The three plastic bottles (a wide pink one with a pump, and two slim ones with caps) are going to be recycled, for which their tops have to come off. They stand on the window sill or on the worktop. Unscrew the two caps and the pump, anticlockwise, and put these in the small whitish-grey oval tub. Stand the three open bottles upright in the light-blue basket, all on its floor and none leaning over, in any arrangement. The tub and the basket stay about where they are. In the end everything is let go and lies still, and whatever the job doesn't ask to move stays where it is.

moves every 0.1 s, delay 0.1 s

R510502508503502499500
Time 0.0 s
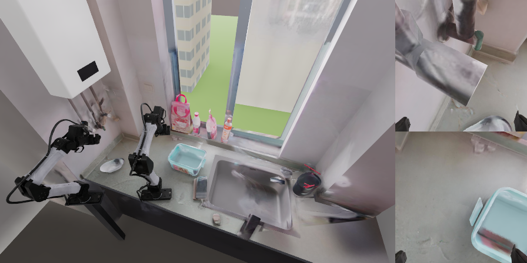C544 R438715465499588547600498506092 L330717462496558581600503503092

R521505516505505498500
R536508526509508496500
R546511531511509495500
R555515534512509494500
R559517535512509494500
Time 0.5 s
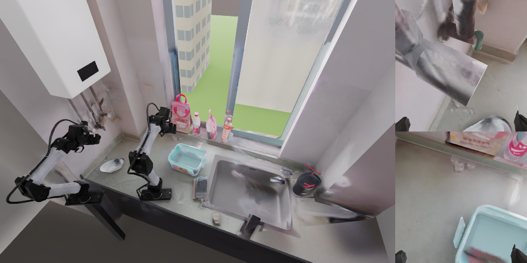C544 R451718476509581558600493494092 L330717462496558581600503503092

R560518535513508494500
R560519535513507495500
R559520534514507495500
R559520534514507495500
R558521532515506495500
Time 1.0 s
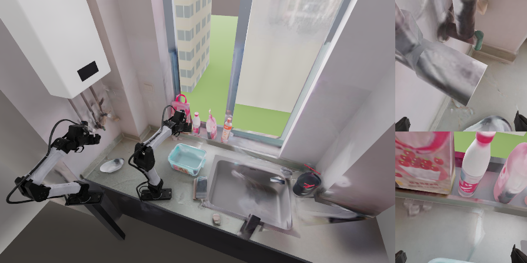C544 R479724493528563573596486475092 L330717462496558581600503503092

R558521530515506495500
R554522526514506496500
R549522524513506496500
R540519519511505498500
R534518515510504499500
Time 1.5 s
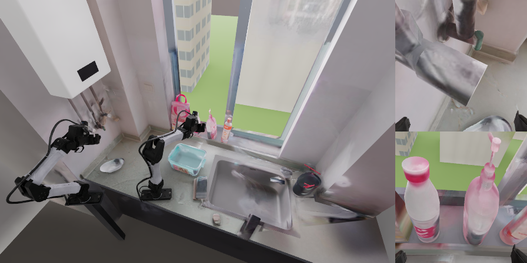C544 R504731507543539581590481461092 L330717462496558581600503503092

R526514510508503499500
R520512508507503500500
R511509504504501501500
R505506502
R503503500
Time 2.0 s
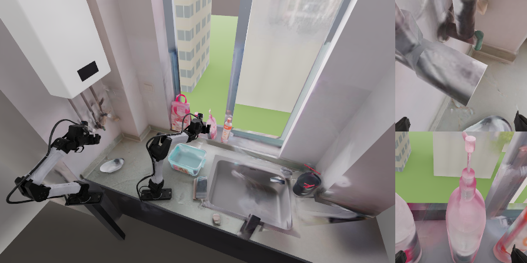C544 R513735511548530583588482456092 L330717462496558581600503503092

R502502501
R502502501
R502502501
R502502501
R502502501
R501502500
hold
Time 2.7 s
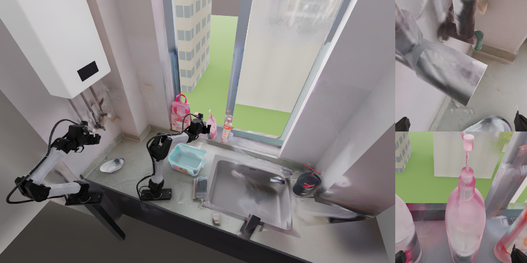C544 R514735511547530583588483456092 L330717462496558581600503503092

hold
hold
R508507509504500498500
R515514518508499496500
R519525523508498497500
R519528524508498498500
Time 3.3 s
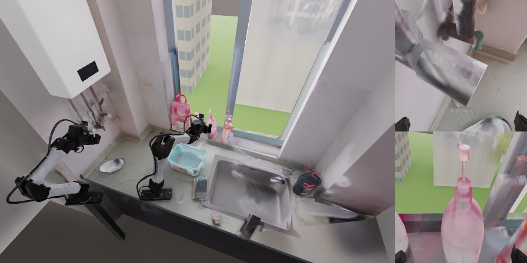C544 R517737515548521585588483455092 L330717462496558581600503503092

R517517524509498497500
R516505525510498496500
R514495524510498495500
R513493522510498495500
R511493519508499496500
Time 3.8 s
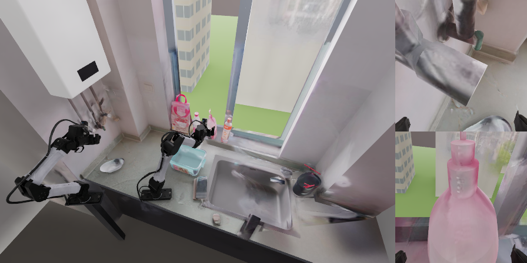C544 R523749523547511588588485455092 L330717462496558581600503503092

R510494517506499497500
R508489515505499497500
R506485514504500497500
R504483512503500497500
R503483510503500497500
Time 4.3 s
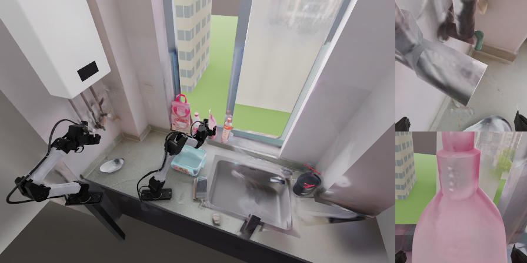C544 R526752527546507588588485455092 L330717462496558581600503503092

R503486508503500498500
R503490507
R502490507
R501488507
R502486507
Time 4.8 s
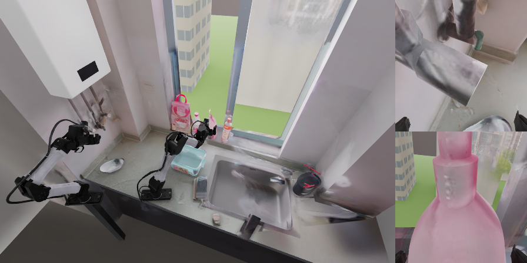C544 R527751528546506589588486455092 L330717462496558581600503503092

R502486506
R502486506
R501487507
R501487507
R501487507
R501487506
R501487506
R502490505
R502491504
R501492504
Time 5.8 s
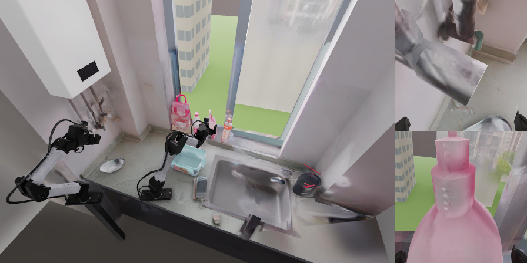C544 R527750528546505589588485455092 L330717462496558581600503503092

R501493504
R501493503
R501493503
R501493504
R501493504
R501493503
R501493503
R501493504
R501493504
R501493504
R500489505
R498485506
R498487505
R497488504
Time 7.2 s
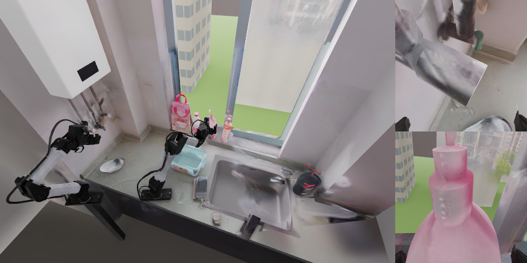C544 R528749529546505589588485455092 L330717462496558581600503503092

R497487504501500499460
R497487504501500499460
R497486504502500498460
R497487503502500498460
R498486503502500498460
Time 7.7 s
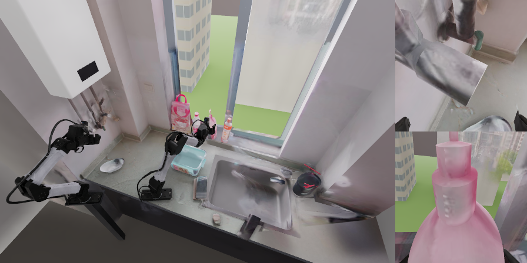C544 R528749529546506589588486455071 L330717462496558581600503503092

R497487503
R499457504508500493490
R500427505515500487490
R499394505519500484490
R499362503523500480490
R496340500523500480490
R492322494523501480490
R480310481522499479490
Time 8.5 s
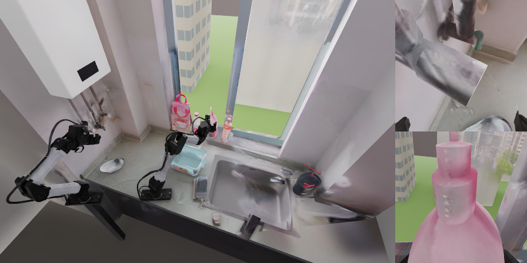C544 R530744532546506589588486455071 L330717462496558581600503503092

R470295469522497476490
R452296451523490468490
R437302437524484461490
R422330425520480458490
R417369420515479459490
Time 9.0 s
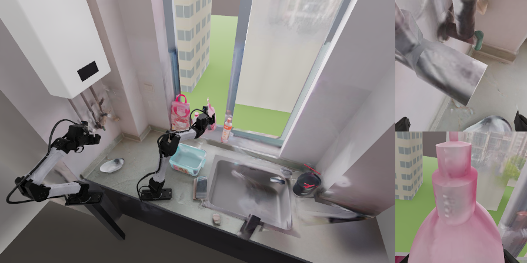C544 R521716524537501593591480464071 L330717462496558581600503503092

R413407427511479462490
R411435435508479465490
R406449444509480468490
R403451447511481469490
R400446450515482471490 L503496488502505501460
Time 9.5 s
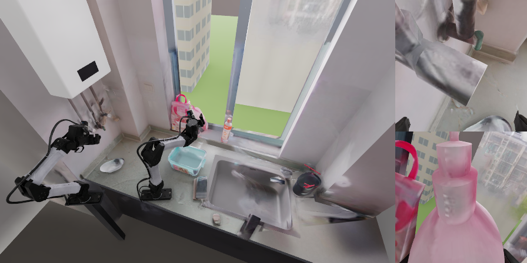C544 R495707501512495599591461487071 L330717462496558581600503503092

R398444453517483472490 L505492476505509503460
R395445457519483475490 L509487460508518507480
R397450458520484479490 L513484452510526511500
R402457460521485483490 L520485460508532516500
R408464461521486487490 L526488470506535521500
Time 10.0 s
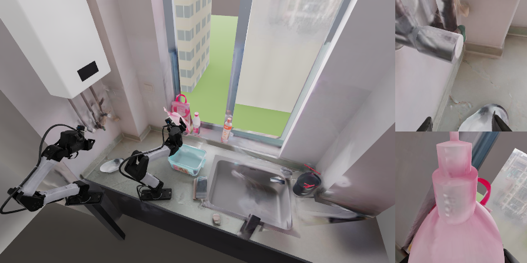C544 R459706488486488598586450506071 L333712449507551586599509486051

R415478468518486490490 L536490490501536526500
R421490474516486492490 L542484502500537527500
R427504481512486492490 L548483517499537527500
R432513486509486491490 L553490523496537528500
R438517488508487489490 L555491523497538527500
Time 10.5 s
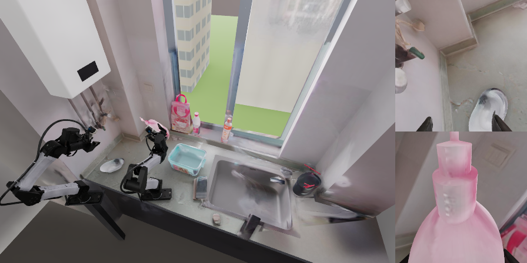C544 R422718480456488589580449532071 L346710448526560576576536446051

R443518491509488488490 L555488520499540525500
R453517492509490488490 L550484514501541523500
R460515492508491489490 L548477509504542521500
R471506492510494490490 L543475505506541519500
R477497492512495492490 L540477502507540517500
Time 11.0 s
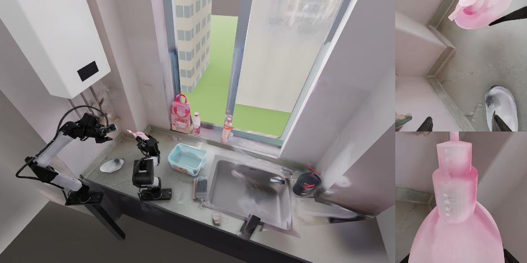C544 R399741475437505577566450557071 L365709456533576556527549417051

R487482495516497494490 L536488503507535514500
R493472499517499496490 L535497506507531511500
R497465500518500497490 L528507506504522507500
R497463500518499498490 L522511506503515504500
R496463500518499498490 L515504503503510501500
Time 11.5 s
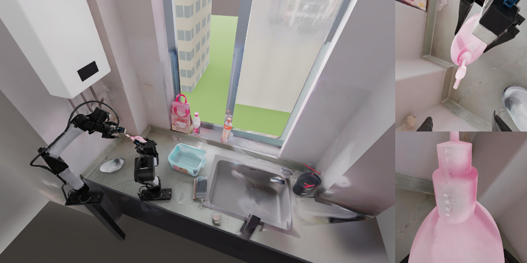C544 R396748474436511576562449560071 L377709459537581546488553416051

R496463499518498498490 L509503499501507500500
R496463499518498498490 L507503498500505500500
R496463499518498498490 L507503498499504499500
R496463499518498498490 L507502498499503499500
R496463499517498498490 L507502498499503499500
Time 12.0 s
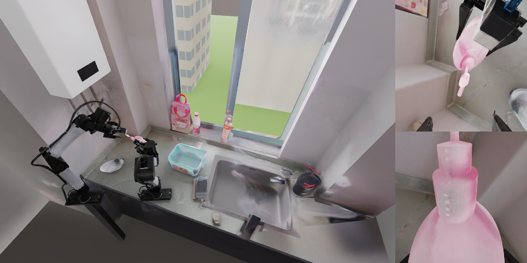C544 R396748474436511576562449560071 L378709460539580546484555418051

R496463499517498499490 L506502499499503499500
R496463499517498499490 L506502499499503499500
R496463499517498499490 L506502499499503499500
R496463499517498499490 L506502499
R496463499517498499490 L506502499
R496463499517498499490 L505502499
R496466499516498499490 L505501499
R496472499512499499490 L505501499
R497479499509499499490 L504501499
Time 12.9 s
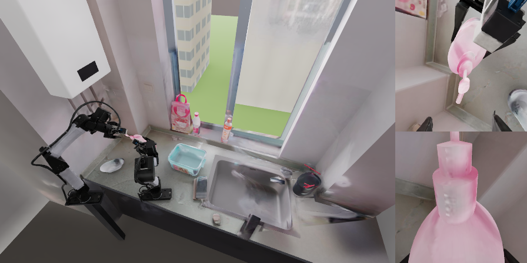C544 R396743474435505576561443556071 L378710460539580545483555418051

R498484500506499499490 L504501499
R499485501505500500490 L504501499
R499484501505500500490 L504501499
R499484502506500500490 L504501499
R499484502506500500490 L504501499
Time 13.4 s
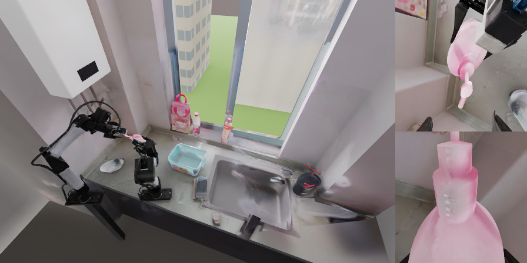C544 R395743474435504576560442555071 L379709460540580545483555418051

R499484502506500500490 L503502499
R499484502506500500490 L502501500
R499484502505500500490
R499484502505500500490
R499484502505500500490
R499485502505500500490
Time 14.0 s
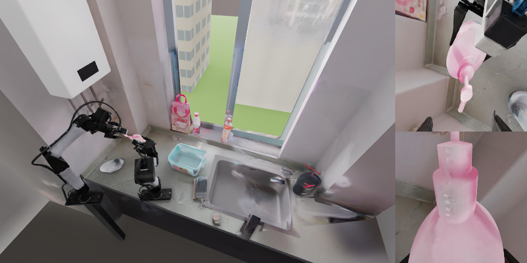C544 R395742474435504576560442555071 L379710460540580544482554418051

R499485502505500501490
R500486502505500501490
R499486502505500501490
R499488502504500500490
R500489502
R500489502
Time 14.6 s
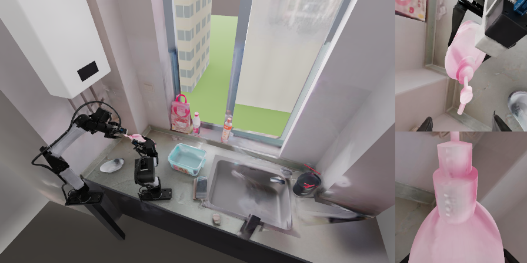C544 R395741474435503576560441554071 L379710460540580544482554418051

R499489502
R499488502503500500490
R500488502503500500490
R500488502504500501490
R499486502505500501490
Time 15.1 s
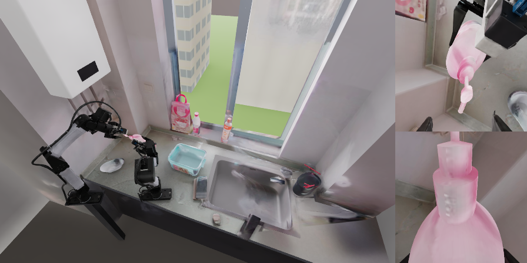C544 R395742474435504576560441555071 L380710460540580544482554418051

R499486502504500501490
R500489502
R500489502
R499489502503500500490
R499488502503500500490
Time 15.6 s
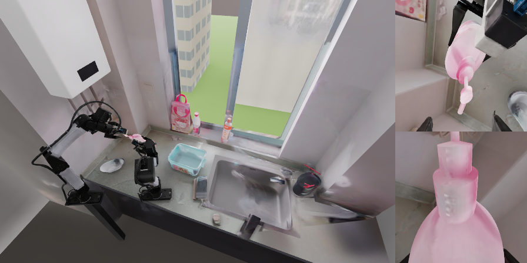C544 R395742474435503576560441554071 L380710460540580544482554418051

R500488502503500501490
R500487502504500501490
R500486502504500501490
R499486502504500501490
R499487502504500501490
R500487502504500501490
R500487502504500501490
R499487502504500501490
R499487502504500501490
R500487502504500501490
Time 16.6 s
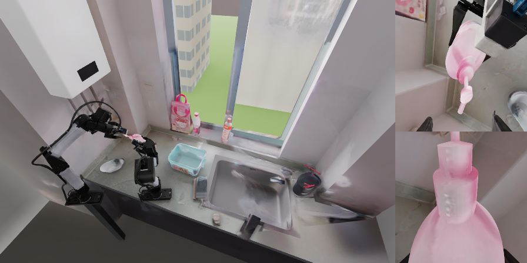C544 R395742474435503576560441554071 L380710460540580544482554418051

R500488502503500501490
R499488502503500501490
R499488502504500501490
R500487502504500501490
R500488502503500500490
R499489502
R499488502503500500490
R500486502505500501490
R500485503505500501490
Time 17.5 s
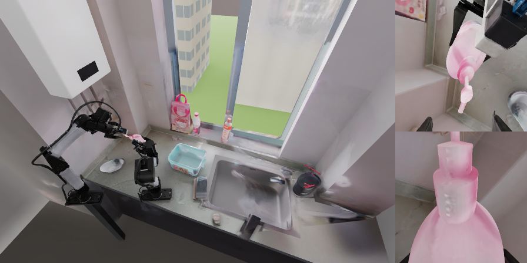C544 R395742474435504576560441555071 L380710460540580544482554418051

R499486502504500501490
R499489502503500501490
R500489502503500500490
R500489502503500500490
R499489502503500501490
R499487502504500501490
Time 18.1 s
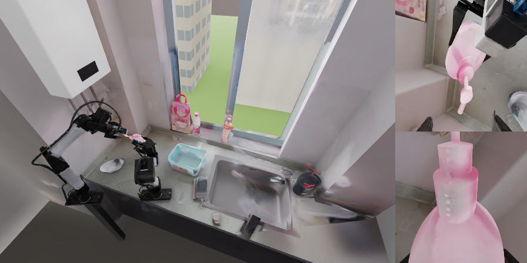C544 R395742474435503576560441554071 L380710460540580544482554418051

R500488502504500501490
R500488502504500501490
R500489502503500500490
R499490502
R499489502
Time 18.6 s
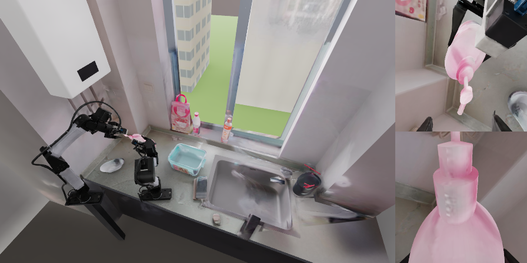C544 R395742474435503576560441554071 L380710460540580544482554418051

R500487502504500501490
R500486503504500501490
R499487502504500501490
R499487502504500501490
R499487502504500501490
R500488502504500501490
R500488502504500501490
R500489502
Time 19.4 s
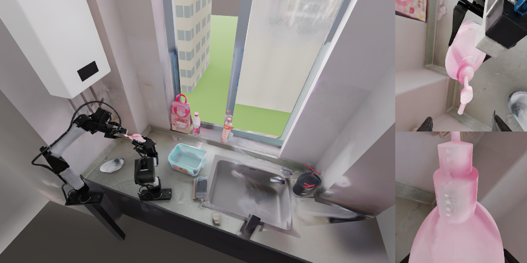C544 R395741474435502576560440554071 L380710460540580544482554418051

R500491502
R500491502
R499491502
R500491502
R500491502 L506511504500499501500
R500491502 L512521508
R499491502 L514533511499498503500
R500491502 L511543513496497505500
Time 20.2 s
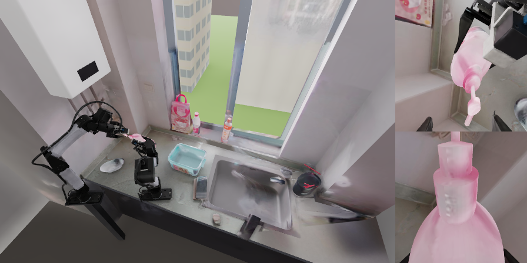C544 R395741474435502576560440553071 L383710461544577546482558420051

R500491502 L509543514496496504500
R499491502 L507540514497496504500
R500491502 L503533510497496503500
R500491502 L501528507497497503500
R500491502 L499522504497497503500
